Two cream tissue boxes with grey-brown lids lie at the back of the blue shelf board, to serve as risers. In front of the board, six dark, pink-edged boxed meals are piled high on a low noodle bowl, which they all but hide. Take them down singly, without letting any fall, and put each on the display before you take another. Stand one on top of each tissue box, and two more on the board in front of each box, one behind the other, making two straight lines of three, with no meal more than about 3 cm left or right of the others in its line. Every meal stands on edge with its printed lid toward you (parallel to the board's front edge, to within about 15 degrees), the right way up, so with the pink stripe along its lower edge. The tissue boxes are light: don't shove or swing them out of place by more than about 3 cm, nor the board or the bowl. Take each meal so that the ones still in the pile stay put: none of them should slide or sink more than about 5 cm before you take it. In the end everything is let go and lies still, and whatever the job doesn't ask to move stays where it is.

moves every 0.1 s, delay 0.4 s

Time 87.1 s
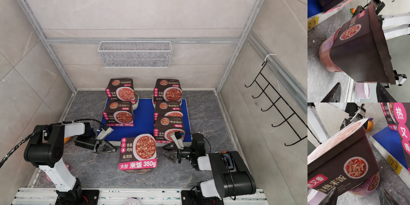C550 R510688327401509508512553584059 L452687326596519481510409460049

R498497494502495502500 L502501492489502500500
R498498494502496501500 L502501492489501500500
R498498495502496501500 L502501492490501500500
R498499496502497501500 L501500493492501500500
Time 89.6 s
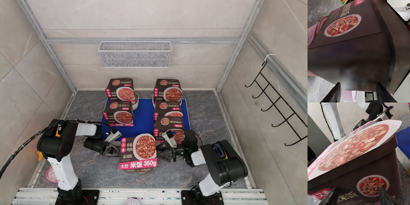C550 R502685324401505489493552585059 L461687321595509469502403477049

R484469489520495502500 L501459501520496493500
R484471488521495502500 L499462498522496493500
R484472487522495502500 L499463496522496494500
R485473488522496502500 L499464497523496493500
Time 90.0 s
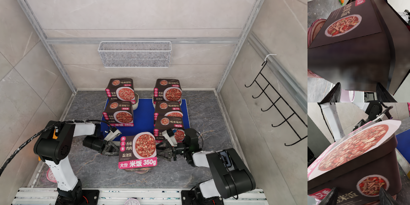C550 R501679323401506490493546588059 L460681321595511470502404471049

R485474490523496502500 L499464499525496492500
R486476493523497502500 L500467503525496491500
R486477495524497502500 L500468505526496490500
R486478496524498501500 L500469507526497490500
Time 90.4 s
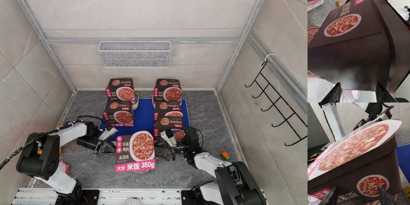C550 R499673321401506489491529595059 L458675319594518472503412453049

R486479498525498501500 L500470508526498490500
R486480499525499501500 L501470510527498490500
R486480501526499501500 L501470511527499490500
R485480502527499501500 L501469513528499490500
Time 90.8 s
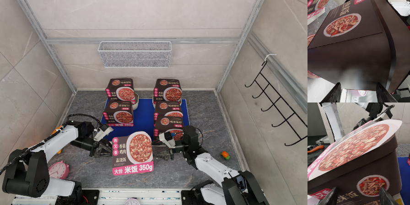C550 R496667320401508489489506599059 L455669317594526478505425434049

R484480504527500501500 L501469515528500489500
R483480505527500500500 L501470515528500490500
R483480505527500500500 L501471515527500490500
R481479506528500499500 L500471516527501490500
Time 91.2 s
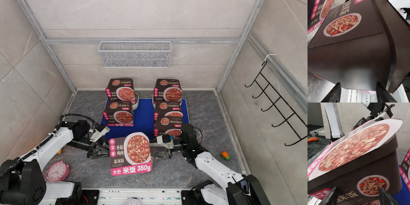C550 R494665321401511491490486598059 L453667318594530484506439421049

R480478507528500499500 L500471517527501490500
R478477509528501499500 L500472519527501491500
R477478510527501499500 L500475519525501491500
R474476511528502499500 L500476520524502492500
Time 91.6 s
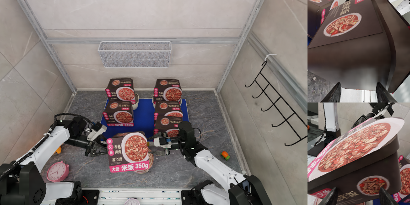C550 R492663323401515495491469595059 L451666321593534489506454411049

R472473513528502499500 L499476522525502492500
R468469514529503500500 L499476524525503492500
R465465514530502501500 L499475525525503492500
R462463515529503502500 L498477527524503492500
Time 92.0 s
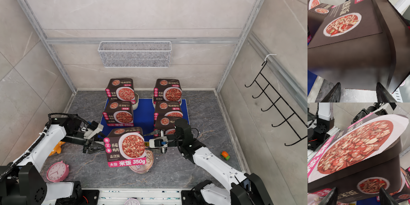C550 R489662327402521503492450586059 L447664326592538496507473404049

R459460515529503503500 L498478528524503492500
R457461517527504504500 L497483530522503494500
R456462519526505505500 L497486532522503495500
R455464520525506507500 L496491534520504496500
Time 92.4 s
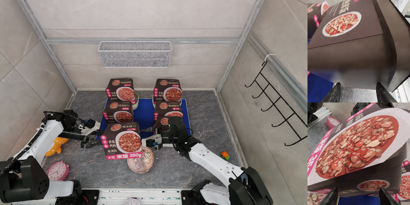C550 R483663335406529518493433574059 L442664335590544503507494400049

R454465521524506509500 L496495535519504496500
R459461513521502511500 L502492527516504495500
R458463511519501512500 L503496525514504495500
R457465510518500513500 L504499526512505496500
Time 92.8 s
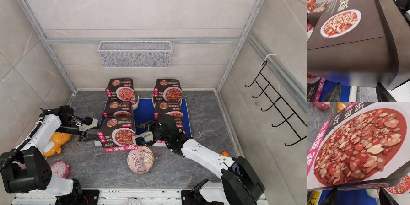C550 R476667345413536535494423564059 L435668344587549510506509401049

R457463508517499514500 L505499524511505495500
R456468506515498515500 L506504522509505495500
R454469503515497516500 L507505520508505495500
R454470501514496516500 L509505518507505495500
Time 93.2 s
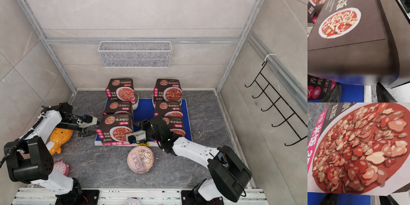C550 R471673352421538548496419558059 L430673353584553513504518402049

R456471499513494516500 L512505515506504494500
R460467493512492516500 L517499508505504491500
R462464490511490517500 L519494503505503489500
R464464487509488516500 L521492499503503489500
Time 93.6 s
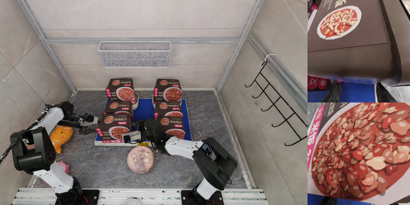C550 R467682357426539555498417556059 L426683360581558512500520402049

R466465484508488515500 L522491496502503489500
R467466483507487514500 L522491495501503488500
R468467482507487514500 L523491495500503488500
R468470482507487513500 L523492495500503488500
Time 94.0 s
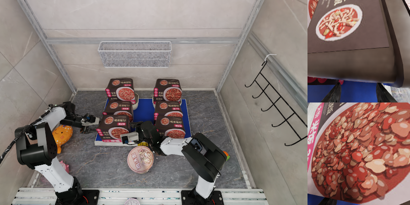C550 R466688360428539558499416554059 L424688362579560513499522403049

R468471482507487514500 L523493494500503488500
R476479487505491510500 L517495496500503491500
R483485491504494508500 L513497496500502493500
R487489493502496506500 L509498497500501495500
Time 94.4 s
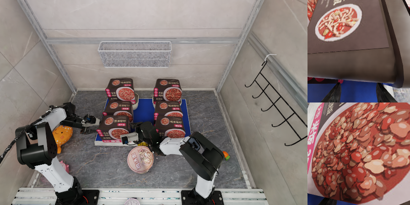C550 R466689360429539558498416554059 L424689363578561514499523403049

R488489493502496505500 L509498496499501495500
R493491493502497504500 L504498497500500497500
R498492494502498504500 L500499497500499498500
R502493495501499503500 L497499498
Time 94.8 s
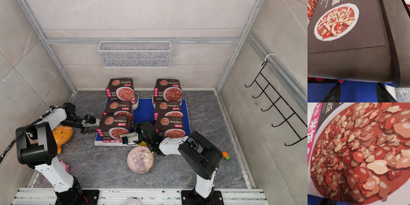C550 R466690361429539559499416554059 L424690363578561514499524403049

R504494496 L494499498500498499500
R506494498501500502500 L493499499500497500500
R509493500501502502500 L491499500500496500500
R511491502501503502500 L489500501500496501500
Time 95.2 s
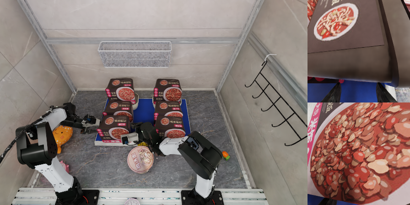C550 R466690360429538559499416554059 L424690363578561514499525403049

R512489504502504502500 L488500501500496502500
R511487505502504502500 L490500501500496502500
R509488505502503502500 L492500502501497502500
R508489505502503502500 L493500502501498502500
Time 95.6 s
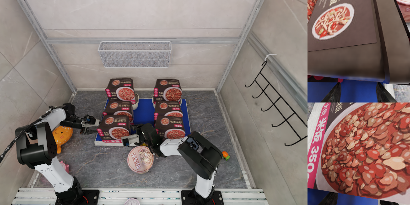C550 R467693358429540557497417555059 L423690363578561515500524403049

R508490505501503502500 L494500502501498502500
R507490504501503502500 L494499502501498502500
R507490504501503502500 L494499502501498502500
R505491503501503502500 L494499502502498502500
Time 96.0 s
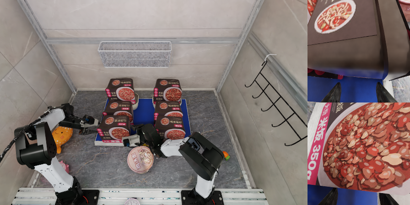C550 R468692358429540558497416554059 L422690363578561515501524403049

R504496503 L496499502
R502500502 L498498502
R502501501 L499498501
L500498501
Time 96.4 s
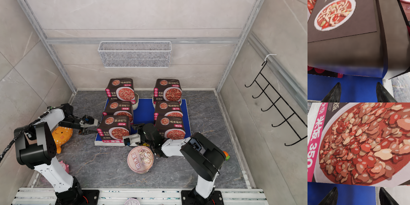C550 R468690359429538559499415553059 L421690362578561515501523403049

hold
hold
hold
hold
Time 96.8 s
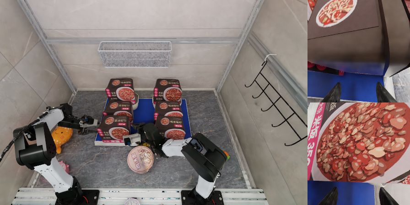C550 R469689359429538559499415553059 L420690363577562517502525403049

R501489499500500503500 L498497501500498501500
R503478497500500505500 L496495503501496503500
R505464494500499507500 L493492505501494505500
R507457492500499508500 L491490507502492507500
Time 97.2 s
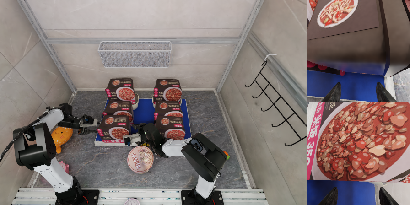C550 R469689359429538560500416554059 L420690363576562518502525403049

R507461491499499508500 L490491508502491507500
R508466489496498508500 L489491509502489508500
R509471488494498508500 L488491510502488508500
R511470488493497509500 L487490511502487508500
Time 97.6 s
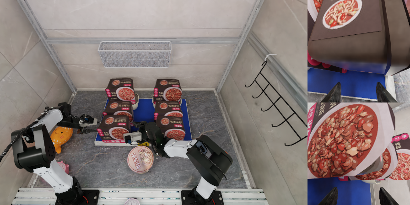C550 R471681359428532562506415552059 L419688364574564521505526404049

R506480490494497507500 L490493509501490506500
R510481492492498508500 L489491510502488506500
R513481493490498509500 L487488511503485507500
R515481494490499509500 L488487511503485506500
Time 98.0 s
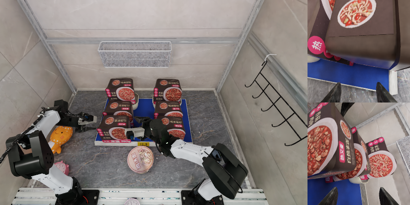C550 R474666357426523563516415551059 L416684366566569530512530405049

R522477498490500510507 L487481514505482506508
R527480501488501510507 L487479516506479506508
R534486508488503509511 L488478516507477504513
R535489510488504508507 L488475516508477503509
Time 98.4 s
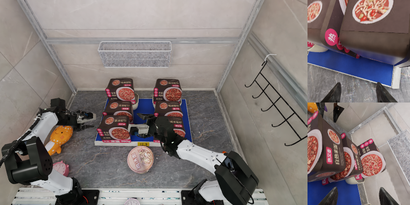C550 R480655356424517563528421554059 L413680367556572540523533409049

R525495507490502506500 L491480515507481502505
R524499507491502505507 L493481516507482500509
R527499509491503505507 L494481515508481499509
R526499508492503504505 L495481514508483499505
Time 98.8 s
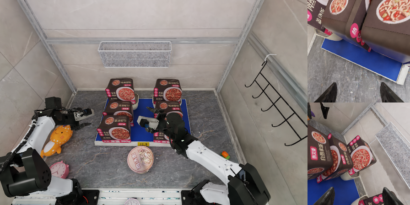C550 R490648358427513567539428557069 L409674369545572553538538416062

R530499509493505504508 L495477514510483497508
R530500509493505504507 L495475514511483496508
R528501508493505504500 L496477513510484496505
R531502509493506504507 L498476513511484495509
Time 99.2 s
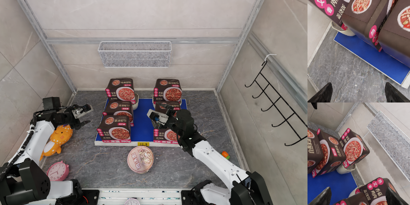C550 R501646363431513572548434558077 L407669371534570563552542426073

R532502508493506504507 L499475513512484494509
R530502507493505504500 L499477512511485493505
R532502507493506504505 L500475512512485492505
R533502506493506505505 L501474512513485490505
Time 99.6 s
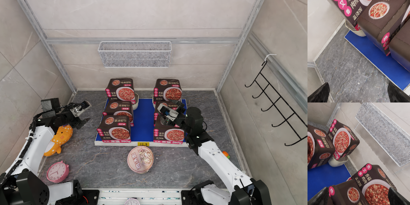C550 R513644367438513578557439555085 L406664371526564572565544438083

R532500506494506505500 L503476511513486490500
R534499505494507506500 L504475510513487489500
R534499504494507506500 L504473510514487488500
R532498504495506505500 L504474510513488489500
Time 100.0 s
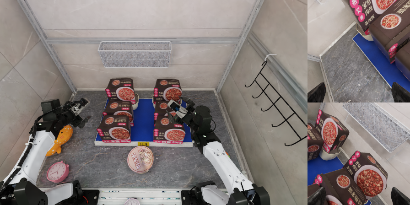C550 R526645370447515583565445551092 L406660372519558579576542451092

R530497503496506505500 L504474509513489489500
R524496502496504505500 L503475509513490489500
R521494502497504505500 L503477508512491490500
R517493501498503504500 L502479508511492491500
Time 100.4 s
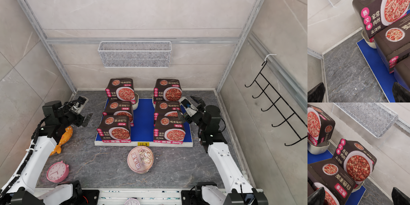C550 R541645373459517589576452544093 L408656371515549586587535465094

R510492501499501503500 L502480508510494494500
R507491501500500502500 L501481508510495495500
R506491501500499502500 L502482507509496496500
R506491501500500502500 L502483507509497496500
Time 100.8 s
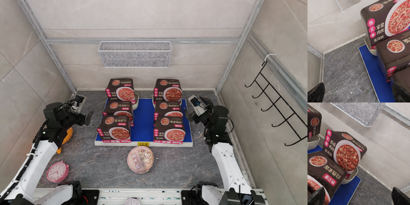C550 R550646373465518592581456540093 L409653371512543589592529473094

R506491501 L502483506509497497500
R505491501500499501500 L502483506509497497500
R505491501500500501500 L503483506509497497500
R504492501 L503483507508498497500
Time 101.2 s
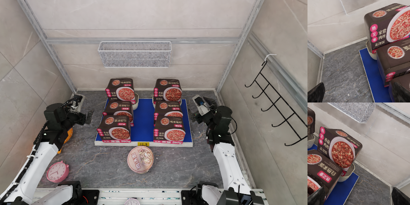C550 R554646373468519593583459537093 L410651371511540591595524478094

R501493501 L502484507507498499500
R499492501 L501485507507499500500
R497492501 L501486507507499500500
R496492501 L501486507507499500500
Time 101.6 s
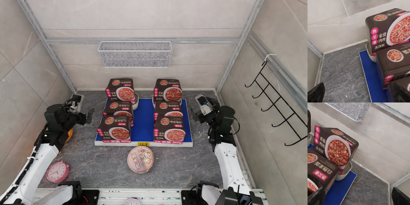C550 R557646373470519594585460535093 L410651371510537592596521481094

R496492501 L501486506507499501500
R496492501 L501488505506500501500
R497494501 L501492504504500501500
R498498501 L500496503
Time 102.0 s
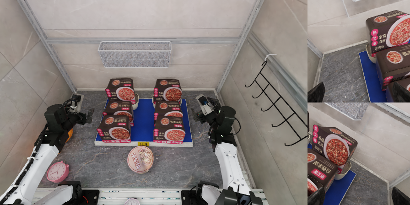C550 R558646373471519594585460534093 L410650371510536593596520482094

R499502501 L500499502
R499503501
R500503501 L500502500
R501502501 L500503500
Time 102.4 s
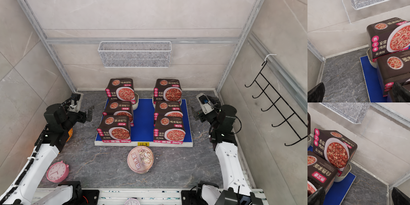C550 R557643373469517594584460535093 L411647373509531595596521484094

L501502500
L500502500
hold
hold
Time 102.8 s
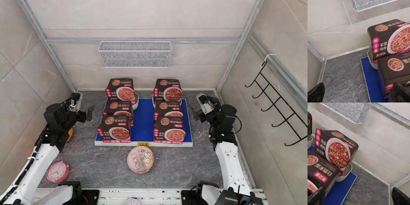C550 R557644373469518593584460536093 L411646373509530595596521484094

hold
hold
hold
hold
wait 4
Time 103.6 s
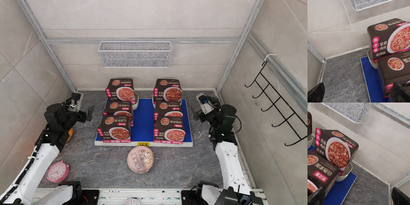C550 R557644373469518593584460536093 L411647373509531595596521483094

hold
hold
hold
hold
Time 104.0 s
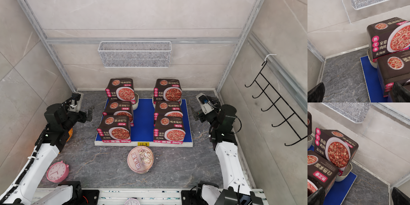C550 R557644373469518593584460536093 L411647373509532594596521483094

done
